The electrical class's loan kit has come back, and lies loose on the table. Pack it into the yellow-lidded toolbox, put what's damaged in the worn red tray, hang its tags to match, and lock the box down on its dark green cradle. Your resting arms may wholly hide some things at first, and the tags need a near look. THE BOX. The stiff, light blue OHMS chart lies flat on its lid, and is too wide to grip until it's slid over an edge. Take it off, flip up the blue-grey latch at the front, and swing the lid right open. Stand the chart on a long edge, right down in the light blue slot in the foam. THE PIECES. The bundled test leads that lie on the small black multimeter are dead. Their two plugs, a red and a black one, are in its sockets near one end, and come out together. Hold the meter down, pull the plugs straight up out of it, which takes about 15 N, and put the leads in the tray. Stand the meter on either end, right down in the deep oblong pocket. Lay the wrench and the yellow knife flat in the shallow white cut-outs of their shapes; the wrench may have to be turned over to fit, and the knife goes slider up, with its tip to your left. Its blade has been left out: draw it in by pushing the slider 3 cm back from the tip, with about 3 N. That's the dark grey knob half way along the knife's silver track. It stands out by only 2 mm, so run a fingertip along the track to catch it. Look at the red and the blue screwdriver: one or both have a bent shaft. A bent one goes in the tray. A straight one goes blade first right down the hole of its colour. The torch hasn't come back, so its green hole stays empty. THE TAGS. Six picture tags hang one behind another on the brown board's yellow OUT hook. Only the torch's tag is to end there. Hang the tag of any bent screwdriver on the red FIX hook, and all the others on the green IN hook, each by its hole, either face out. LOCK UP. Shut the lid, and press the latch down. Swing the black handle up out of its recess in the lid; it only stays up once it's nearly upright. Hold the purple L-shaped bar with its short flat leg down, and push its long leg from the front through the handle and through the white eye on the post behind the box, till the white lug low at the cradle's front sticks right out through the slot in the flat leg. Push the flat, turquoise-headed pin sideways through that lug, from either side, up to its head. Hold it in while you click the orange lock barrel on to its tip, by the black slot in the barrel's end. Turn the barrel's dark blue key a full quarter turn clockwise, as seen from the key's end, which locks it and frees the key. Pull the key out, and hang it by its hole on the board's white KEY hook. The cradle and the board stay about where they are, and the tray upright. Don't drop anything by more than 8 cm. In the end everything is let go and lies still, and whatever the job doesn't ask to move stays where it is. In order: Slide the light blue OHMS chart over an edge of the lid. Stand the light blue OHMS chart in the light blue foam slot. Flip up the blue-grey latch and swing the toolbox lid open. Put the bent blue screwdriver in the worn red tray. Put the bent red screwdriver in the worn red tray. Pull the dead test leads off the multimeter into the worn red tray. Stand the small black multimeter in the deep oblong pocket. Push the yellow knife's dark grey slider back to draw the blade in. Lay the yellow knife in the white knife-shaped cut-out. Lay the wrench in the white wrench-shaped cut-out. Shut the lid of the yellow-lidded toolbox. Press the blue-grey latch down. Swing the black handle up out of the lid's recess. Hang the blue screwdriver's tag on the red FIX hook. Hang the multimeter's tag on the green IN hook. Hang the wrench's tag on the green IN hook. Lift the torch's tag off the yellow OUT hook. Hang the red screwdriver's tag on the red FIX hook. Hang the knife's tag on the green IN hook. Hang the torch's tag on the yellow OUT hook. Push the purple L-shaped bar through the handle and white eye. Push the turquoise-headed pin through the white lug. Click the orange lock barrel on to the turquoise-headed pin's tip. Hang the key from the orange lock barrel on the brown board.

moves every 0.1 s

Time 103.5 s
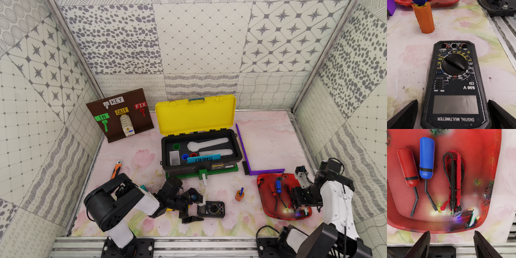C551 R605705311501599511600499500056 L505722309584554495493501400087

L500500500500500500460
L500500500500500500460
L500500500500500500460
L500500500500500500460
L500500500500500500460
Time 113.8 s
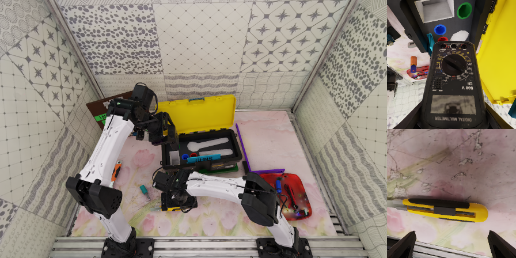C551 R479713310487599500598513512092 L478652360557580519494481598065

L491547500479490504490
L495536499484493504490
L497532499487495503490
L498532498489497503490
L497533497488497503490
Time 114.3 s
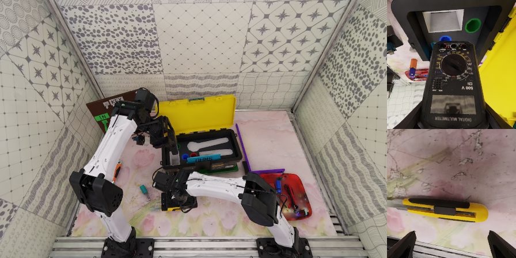C551 R479713310487599500598513512092 L477659362556582515489489599065

L497531497489498503490
L497529497489498503490
L498530496489498503490
L498531496488498503490
L498530495489498503490
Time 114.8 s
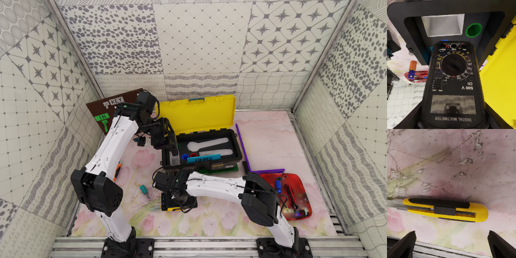C551 R479713310487599500598513512092 L477662362556582515489490599065

L498527495489498503490
L497524494489498503490
L497522494489498503490
L497522493489498503490
L497522493489498503490
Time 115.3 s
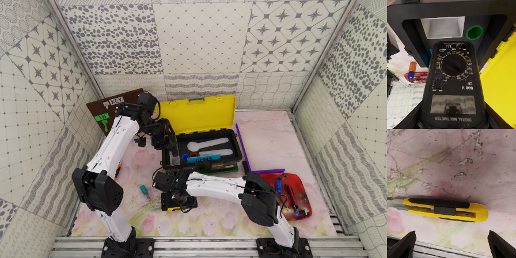C551 R479713310487599500598513512092 L477665363555582513489492599065

L497519493490498503490
L497513494493499502490
L498506495496499502490
L498502496
L499500497
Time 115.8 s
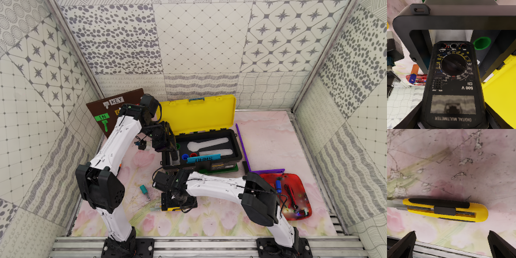C551 R479713310487599500598513512092 L476669362553584508487498599065

L500499498
hold
hold
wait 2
L500503499
L500507499
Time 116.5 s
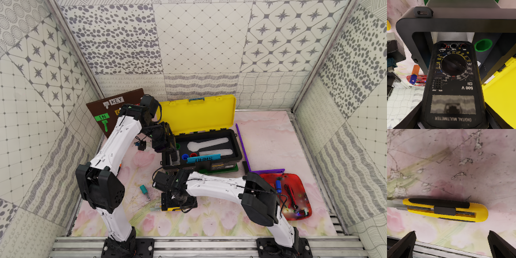C551 R479713310487599500598513512092 L476670361552585507487500599065

L500509500
L500505502503501499490
L501501504505501498490
L500500503505501498490
L500500503506501498490
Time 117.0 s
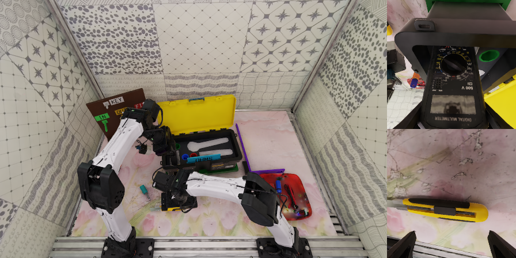C551 R479713310487599500598513512092 L476675361552585505487502599065

L500499502505501498490
L500498502504501498490
L500497502503501499490
L500497501503501499490
L500496501503501499490
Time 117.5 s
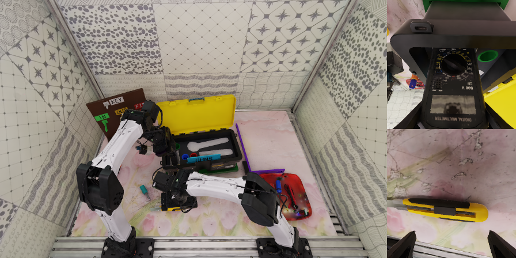C551 R479713310487599500598513512092 L476676361552585507487500599065

L500496501503501499490
L500495501503501499490
L500494501503501499490
L500495501
L500496500
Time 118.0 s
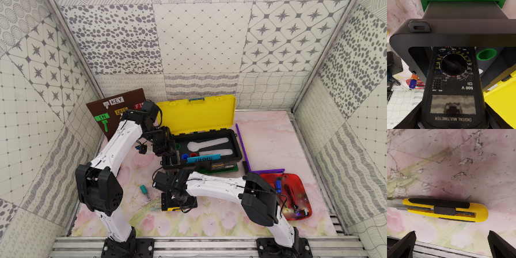C551 R479713310487599500598513512092 L475675361553585508487498599065

hold
hold
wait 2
L501512500
L501523501
L501529501
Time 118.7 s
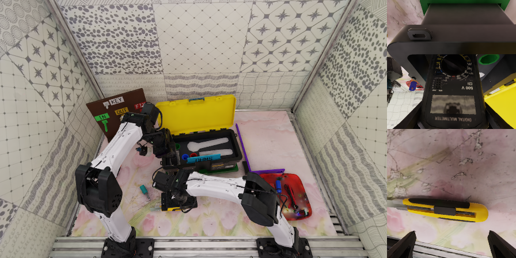C551 R479713310487599500598513512092 L475679360553585508488499599065

L501526503
L502519503
L501516503
L501515502
L500514502
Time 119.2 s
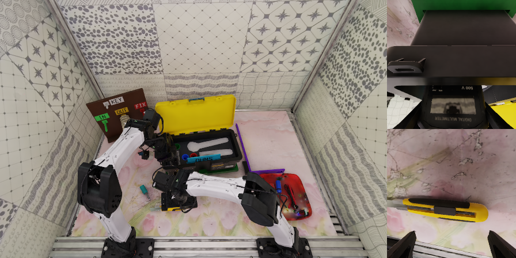C551 R479713310487599500598513512092 L476686360554584508488498599065

L500512502
L499511503
L499511502
L499511503
L499511502
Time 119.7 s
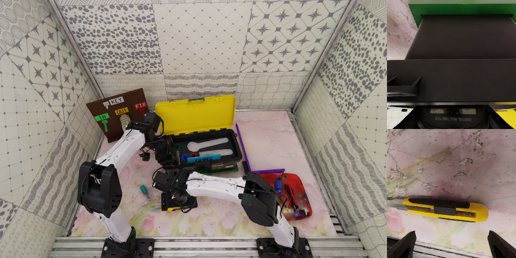C551 R479713310487599500598513512092 L476690360554584508488498599065

L499509502
L499507502
L499505502
L499504502
L499504502
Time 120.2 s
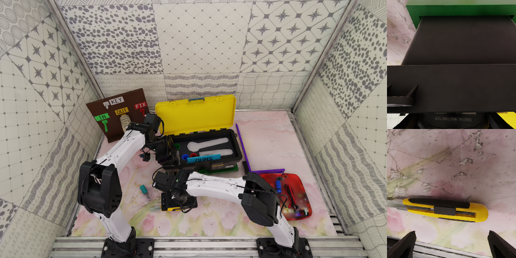C551 R479713310487599500598513512092 L476691361554584509488497599065

L499504501
L499504501
L499504501
L499504501
L500503501
L500503501
L500502501
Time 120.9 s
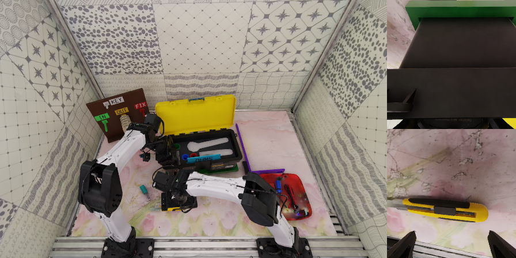C551 R479713310487599500598513512092 L476691361554584508488498599065

hold
hold
hold
R503508504500501500500 L500500500500500500514
R506516507500502500500 L500500500500500500513
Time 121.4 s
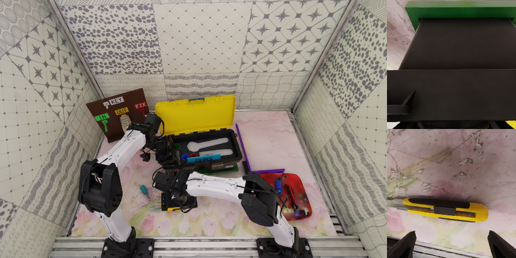C551 R479713310487599500598513512092 L476692361554584508488498599071

R507520508 L498490500500500500512
R507521506500502499500 L496483499
R505517507 L495478498
R504513506 L495485495
R504512505 L495487493
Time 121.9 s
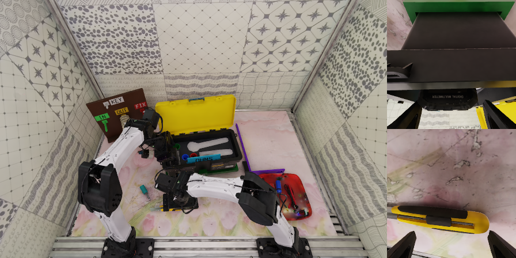C551 R480718311487599501599513511092 L475686362554584510487496599077

R504512504 L495488492
R505512504 L495487494
R506513503 L496487494
R506512504 L497487494
R506512503 L497487494
